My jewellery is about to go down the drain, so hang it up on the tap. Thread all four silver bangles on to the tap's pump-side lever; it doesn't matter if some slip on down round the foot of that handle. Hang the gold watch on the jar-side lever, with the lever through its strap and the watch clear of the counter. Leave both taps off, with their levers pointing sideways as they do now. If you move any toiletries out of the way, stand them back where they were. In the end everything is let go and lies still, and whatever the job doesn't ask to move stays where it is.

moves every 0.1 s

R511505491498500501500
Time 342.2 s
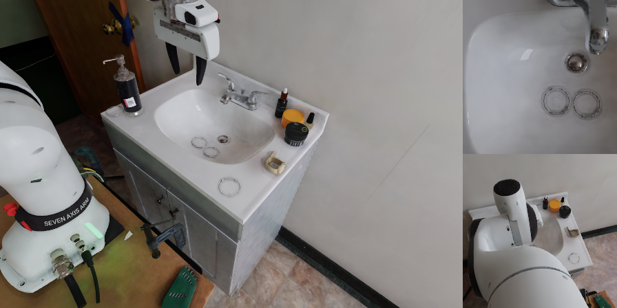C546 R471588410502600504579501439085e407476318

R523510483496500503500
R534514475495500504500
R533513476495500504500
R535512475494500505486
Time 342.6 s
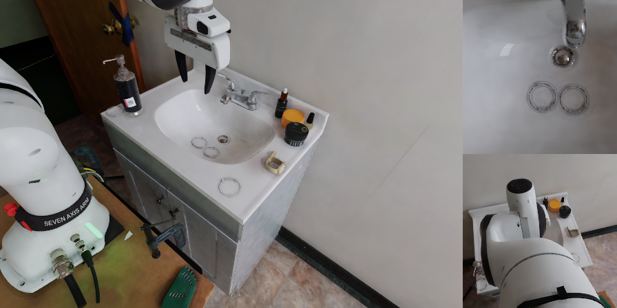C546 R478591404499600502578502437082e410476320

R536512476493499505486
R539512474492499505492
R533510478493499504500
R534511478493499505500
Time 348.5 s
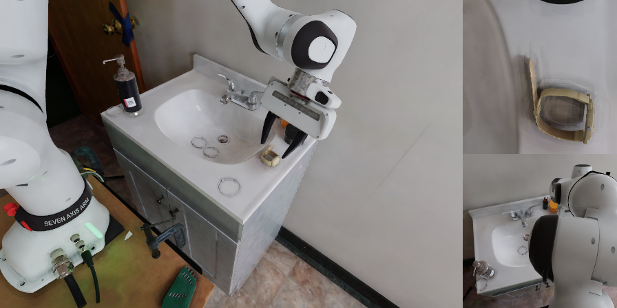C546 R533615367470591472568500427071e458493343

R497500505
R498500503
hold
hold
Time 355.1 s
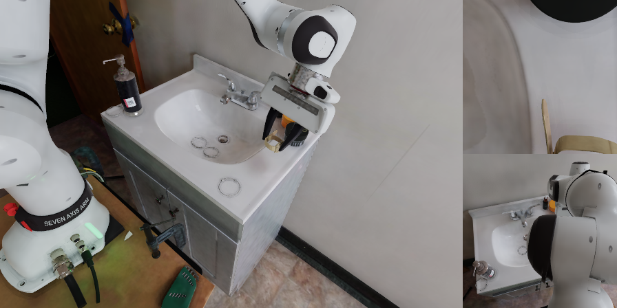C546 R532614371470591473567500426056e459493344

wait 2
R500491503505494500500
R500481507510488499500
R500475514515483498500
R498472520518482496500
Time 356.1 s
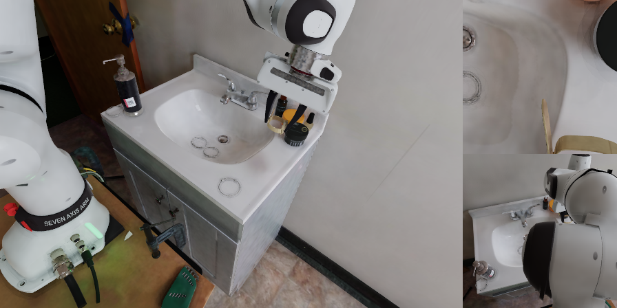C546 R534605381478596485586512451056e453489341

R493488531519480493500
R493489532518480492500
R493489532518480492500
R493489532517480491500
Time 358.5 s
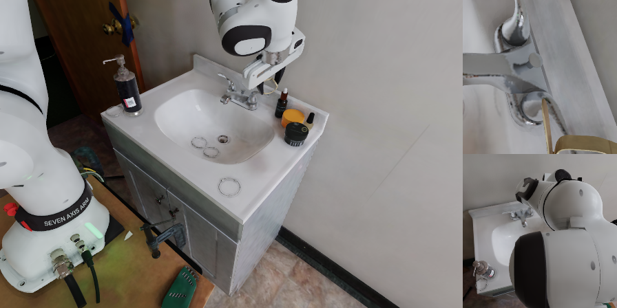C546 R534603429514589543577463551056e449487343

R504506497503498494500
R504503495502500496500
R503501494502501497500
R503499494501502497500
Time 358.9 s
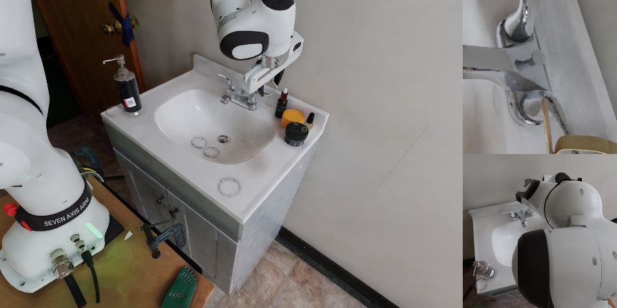C546 R534605430515588545575460553056e450488343

R503498494501502497500
R502499494501502498500
R501499495
R500499495
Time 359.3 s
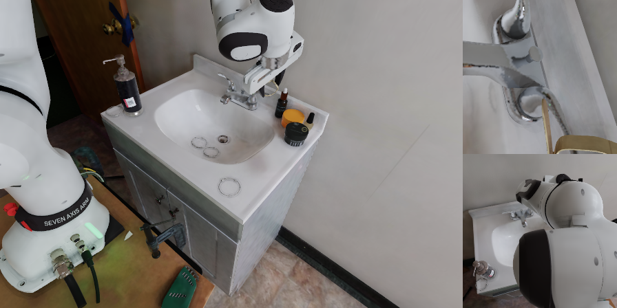C546 R535605429517587545575459552056e451488343

R499499497
R499498498
R498498499
R499497500
R499497499
R499498499
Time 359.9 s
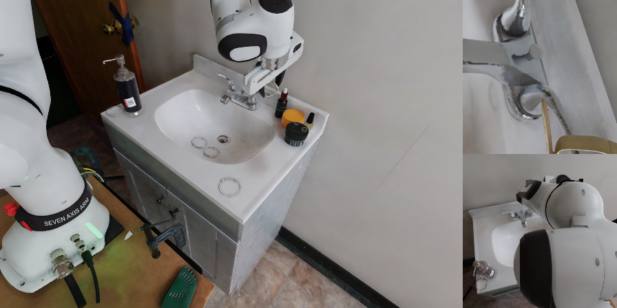C546 R535605429517587546575458552056e450488343

R499498499
hold
hold
hold
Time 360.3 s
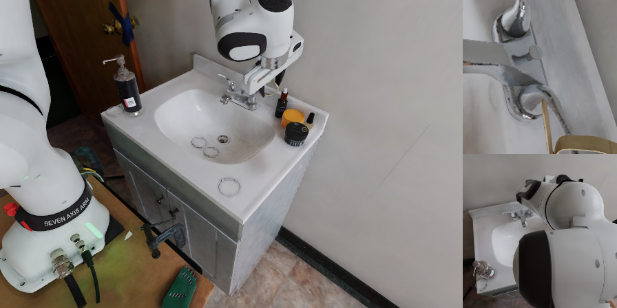C546 R535605428517587546575458552056e450487342

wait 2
R499505503503501498500
R499510505506501496500
R501512505505501496500
R503515504503500497500
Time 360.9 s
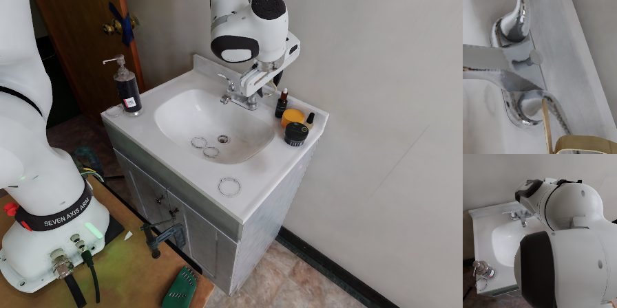C546 R534605429520585549574454549056e450487342

R506515503
R507515504
R507513505
R507512506
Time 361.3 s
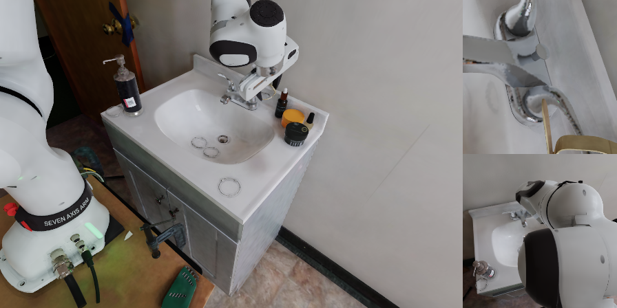C546 R533608428520585549574454549056e452488342

R507510507
R508509507
R508509507
R509509508
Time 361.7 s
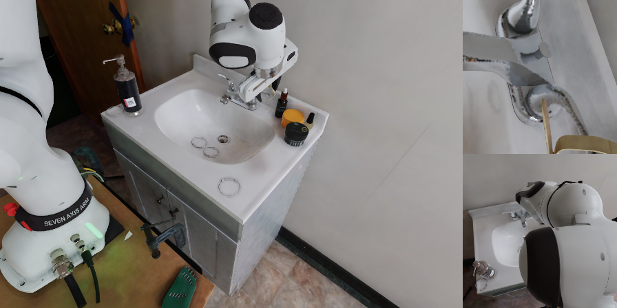C546 R533609428520585549574454550056e453489342

R509508508503499499500
R509507509505497500500
R510506508506496500500
R511506508506495500500
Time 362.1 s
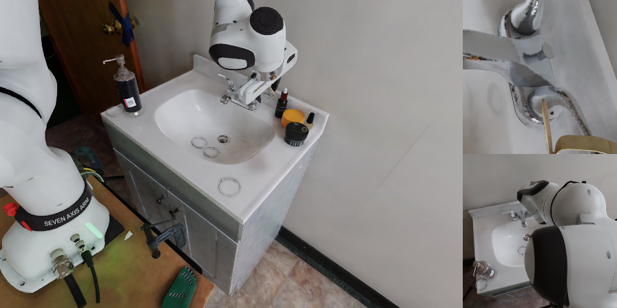C546 R533610428519583552572453550056e455490341

R511505509507494501500
R509505510507493502500
R508504511507493502500
R508504511507493502500
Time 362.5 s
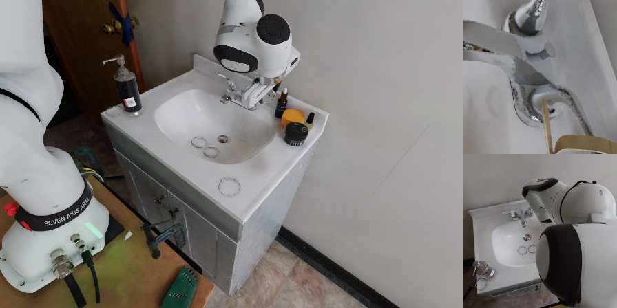C546 R534611428515581556569451553056e458491338

R508504511507493502500
R508503511508493503500
R508503511509490502500
R508503511510487501500
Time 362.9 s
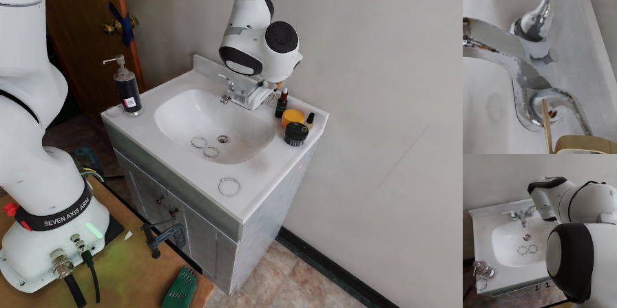C546 R534611429510579561565449556056e461492335

R509503512510484500500
R509504512511483500500
R509504512510481500500
R508505512509480499500
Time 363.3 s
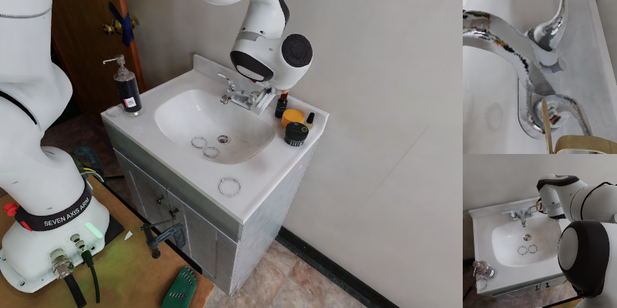C546 R534611430500574567556444561056e464494332

R508506511507480498500
R508506511506480497500
R507508509505485498500
R507510507504491499500
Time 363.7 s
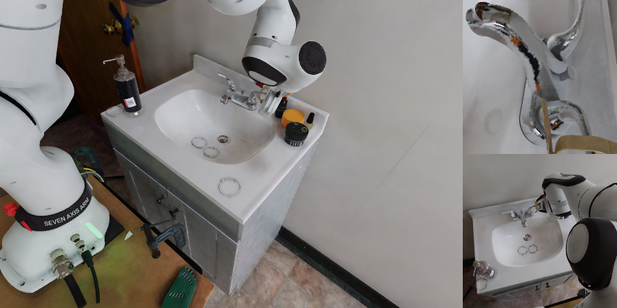C546 R534612432489571570542439568056e469498330

R507512505503495500500
R506513504502497500500
R506511504
R507508503
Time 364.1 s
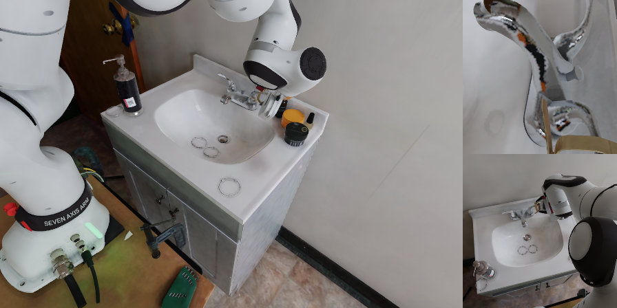C546 R533614432488570571540438568056e471499329

R508506503
R508505503
R508505503
R508505503
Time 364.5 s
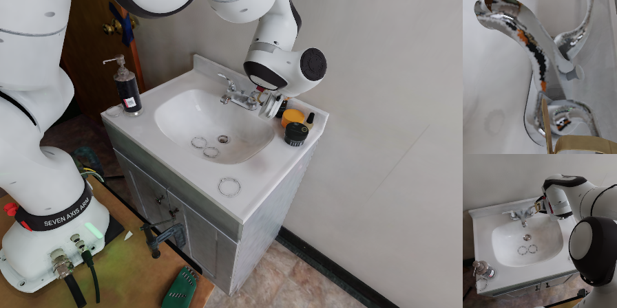C546 R534614432488570571540438568056e471500329

R507505503
R505504502
R503503501
hold
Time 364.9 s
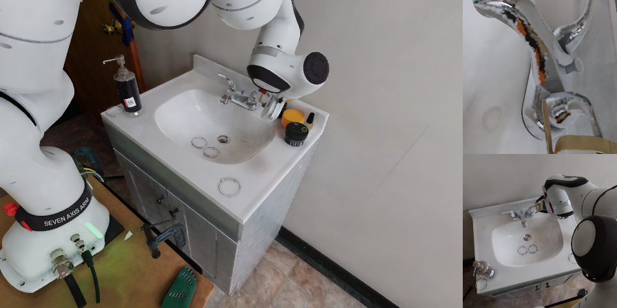C546 R535616433487569571539438567056e473502329

hold
hold
hold
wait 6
R499499499499500501518
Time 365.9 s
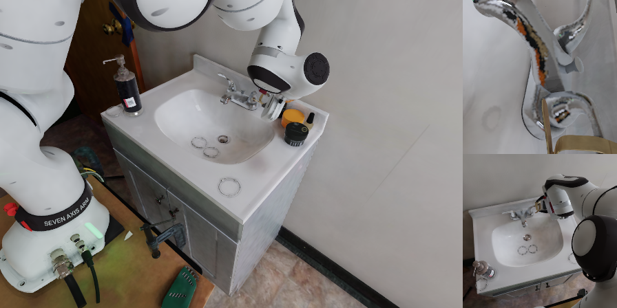C546 R535616433487569571539438567059e473502329

R499499499499500501518
R499499499499500501511
hold
hold
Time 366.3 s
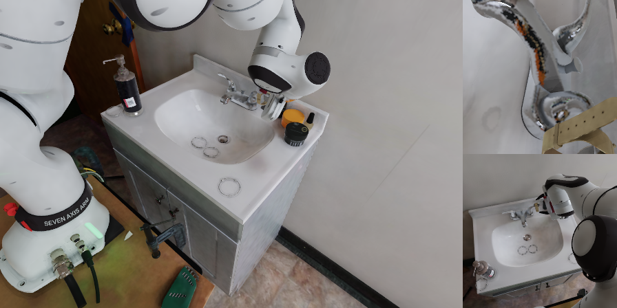C546 R535616433487569571540438568073e473502329

hold
R501489490
R503478480
R504465474
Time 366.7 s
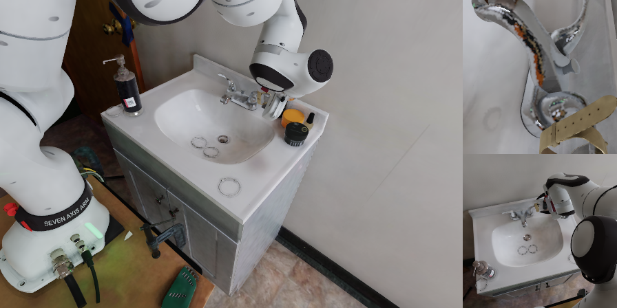C546 R536613431486569571540438568073e471500328

R503456471
R499455471498498496500
R495457474496495493500
R488471479494491488500
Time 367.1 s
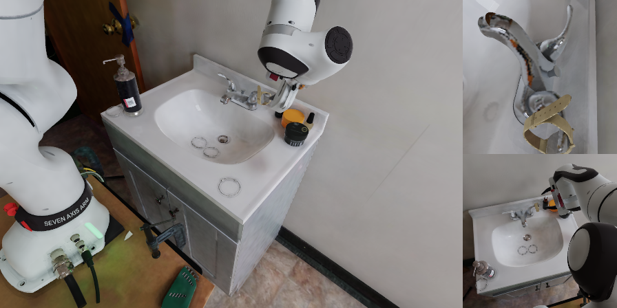C546 R539599424487570570536438570073e463493327

R483483482492487484500
R479499483491484482460
R477509483491482481460
R477518483490481480460
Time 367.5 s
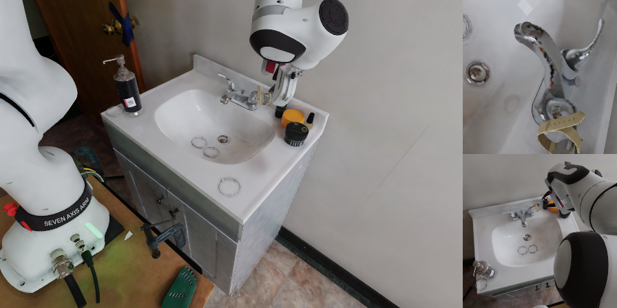C546 R534596420488578561516441579033e455487328

R478523484490480479479
R477527486490480479491
R476529488491479480500
R475530489490479480500
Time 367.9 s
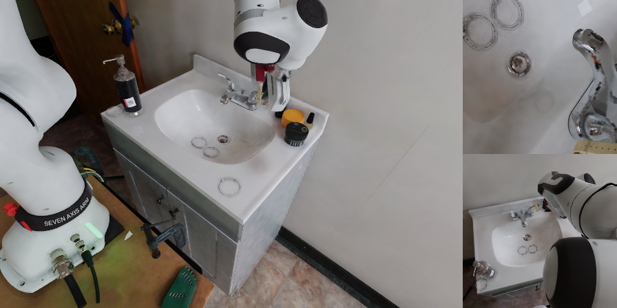C546 R528603416492586551491449585018e451485330

R475531489490478481500
R475532490490478482500
R475532490490477482500
R475532491490477483500
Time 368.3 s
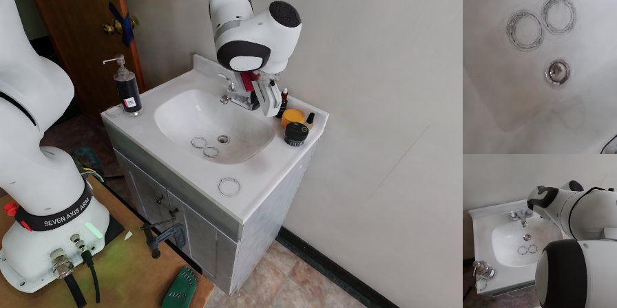C546 R520612413496592539466462586018e450485332

R475533491490476484500
R475533492489476485500
R475533493489476486500
R474533496489476487500
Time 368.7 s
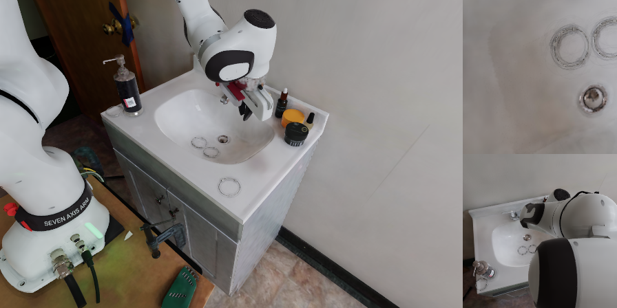C546 R513621410501596526442479579018e449485335

R473533500490477488500
R472534504490477489500
R471535508490477491500
R471535511491478493500
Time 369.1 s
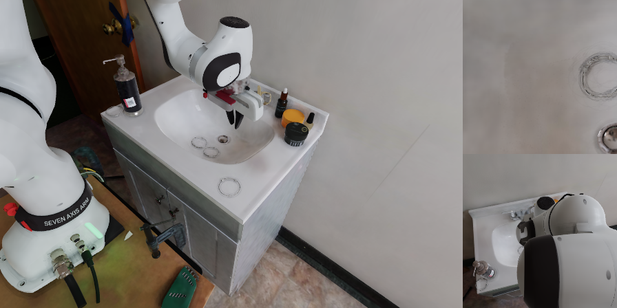C546 R506629408507599513424497565018e449486340

R474533512492481495500
R477531513494484496500
R484524511497489498500
R486521512498490499500
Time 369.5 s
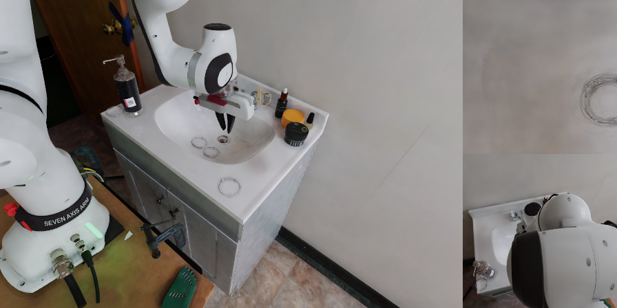C546 R500635409511599505416506553018e449488345

R488520512499491500500
R489519512498491500500
R488520512498492500500
R488520512498492501500
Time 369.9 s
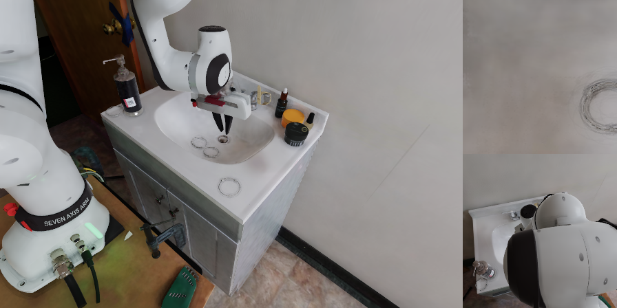C546 R499637409513599502412510547018e449489347

R487520511498492501500
R487519511498492501500
R489518510498494501500
R490515509499496502500
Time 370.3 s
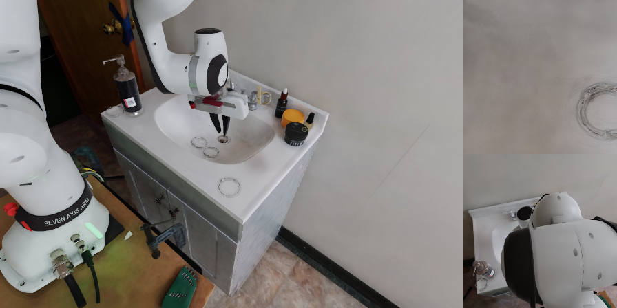C546 R497639410514599500410512542018e450490349

R492514508499497502500
R493512508500497502500
R493512508500497502500
R493512508501497502500
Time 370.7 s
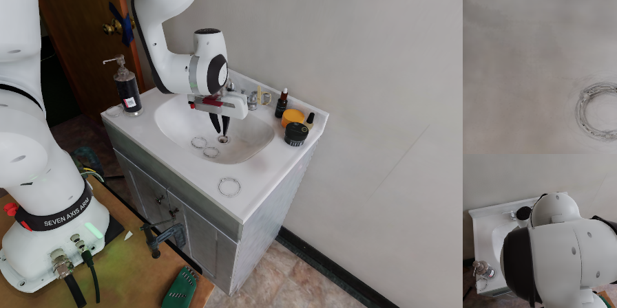C546 R497640411513599500410512541018e450490350

R493511507501498502500
R495509506
R497505505
R499501504
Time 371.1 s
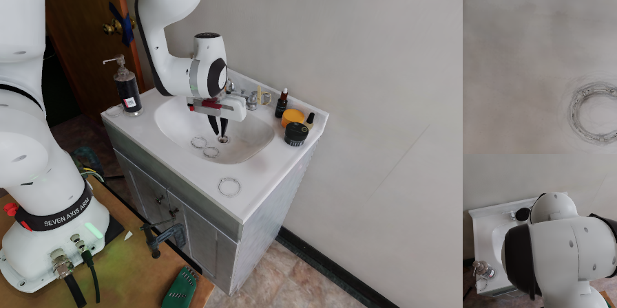C546 R495643412512599500409511540018e452492351

R500498503
R500497501
R500497499
R500498498
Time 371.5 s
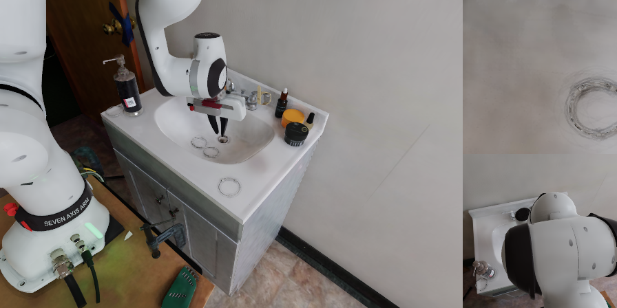C546 R495643413512599501409511540018e452492351

R500498497
R500498497
R500498497
R499498498
R499498498
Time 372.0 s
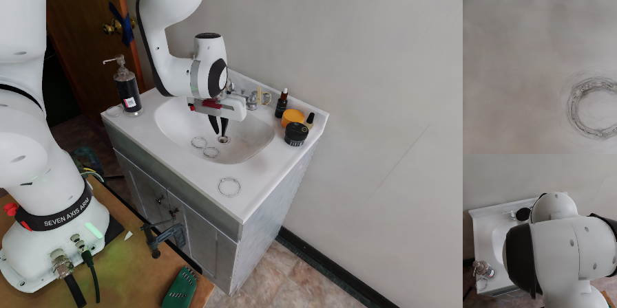C546 R495643413512599501409510541018e452492351

R499498498
R499498498
R497512492497500501500
R496524486496500502500
R496531484495500502500
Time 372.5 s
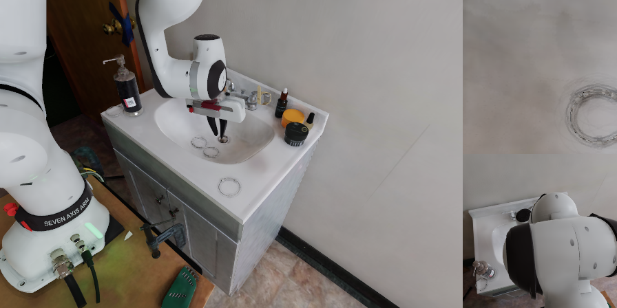C546 R494645410511599499409510539018e453493351

R498536484495501502500
R499536488495502502500
R500533493496502501500
R502529498497502501500
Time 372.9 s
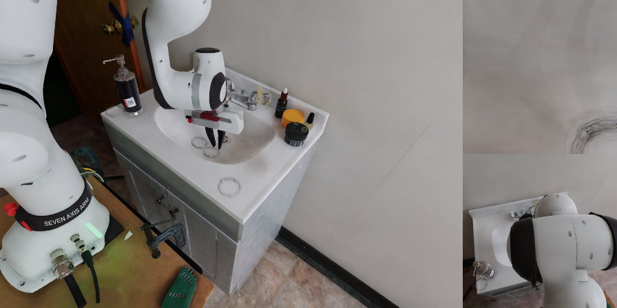C546 R493652405509599495408510539018e456496353

R503525501
R504522502
R504520502498501500500
R504516503
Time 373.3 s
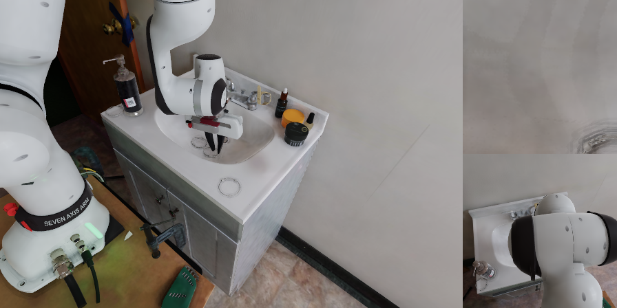C546 R492656404507600494408509539018e458498355

R505514504
R505512504
R505512503
R505512503
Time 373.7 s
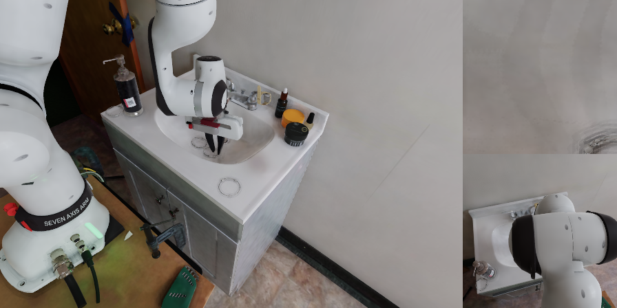C546 R492657403507600493408509539018e459499356

R505512503
R505512504
R505512504
R505512504
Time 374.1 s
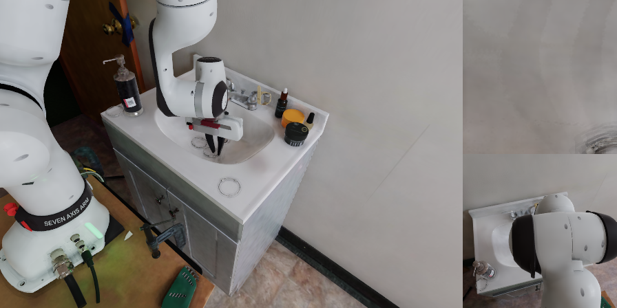C546 R492658403507600493408509539018e459499356

R504512504
R504512504
R504512504
R505512504
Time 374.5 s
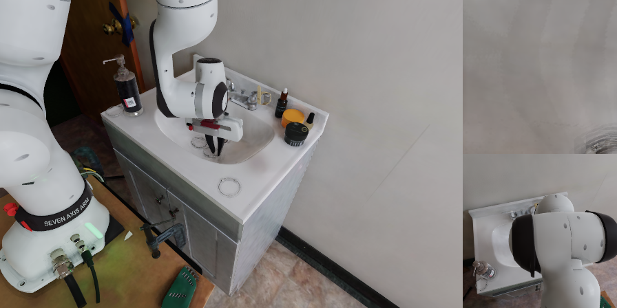C546 R492658403507600493408509539018e460500356

R505511504
R505510504
R504510504
R504510504
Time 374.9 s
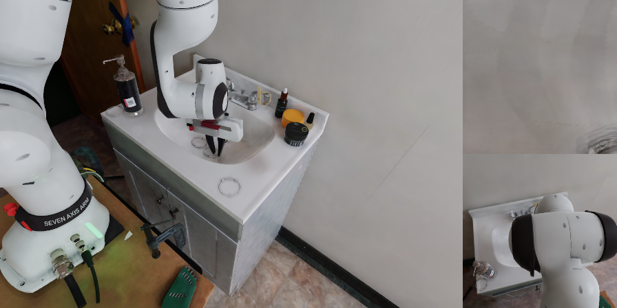C546 R493659403507599493409510539018e460500357

R503509504
R502507503
R502505502
R501504499
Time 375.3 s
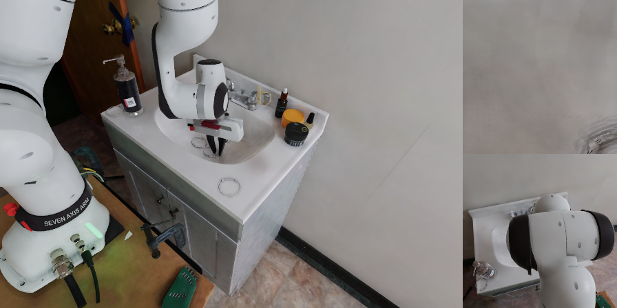C546 R493660405508599493409511540018e460502359

R500504498
R500504497
R500504497
R500504497
R500504497
R500504498
R500504497
R500504497
R500502499500500500482
R500501500500500500482
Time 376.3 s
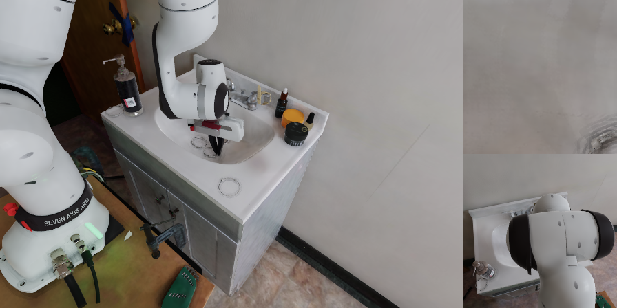C546 R494660405509599493409511540004e460502359

R498501500500500501495
R497500499
R495487496
R493474494
R491460491
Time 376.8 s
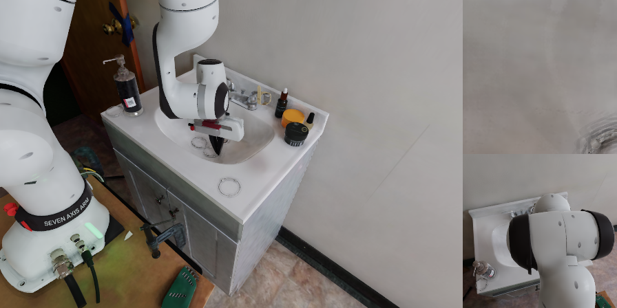C546 R494660406509599494409510540003e459501358

R489447487
R490452484
R491461483
R492474483497499500498
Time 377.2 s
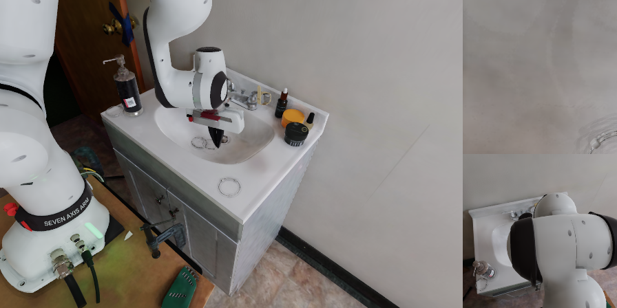C546 R493651406509599495409510541002e456495353

R492482485497499501498
R492487487498499501498
R493487489
R495487491
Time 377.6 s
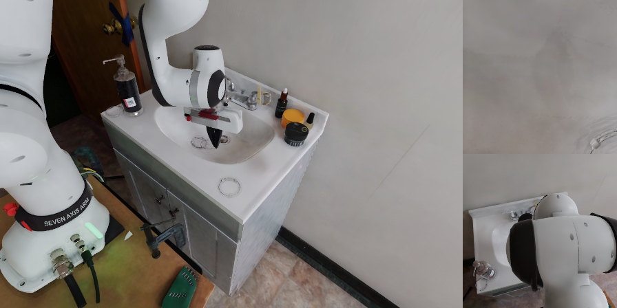C546 R492650403508599493409510541002e454494352

R498488494
R500491496
R500496499
hold
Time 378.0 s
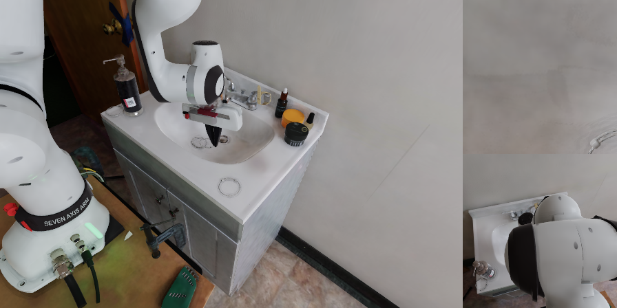C546 R491646402509599493409511540002e452491350

R500503502
R501504502
R501504502
R501504502
R501504502
R501504502
R501504502
R502503503
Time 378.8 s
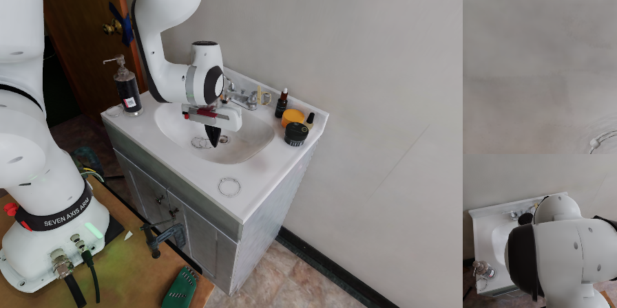C546 R491647401508599492409511540002e452491350

R502502503
R502501503
R502501502
hold
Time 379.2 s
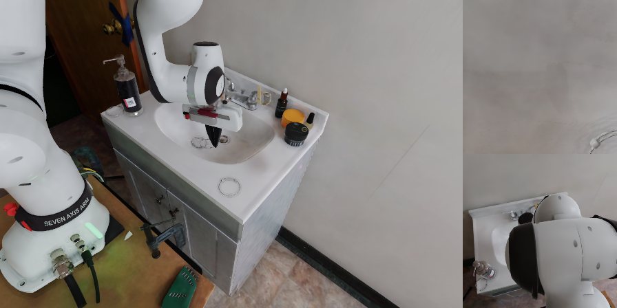C546 R491647402508599493409510540002e453492350

hold
hold
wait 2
R497477508497502496498
R495456515495505491498
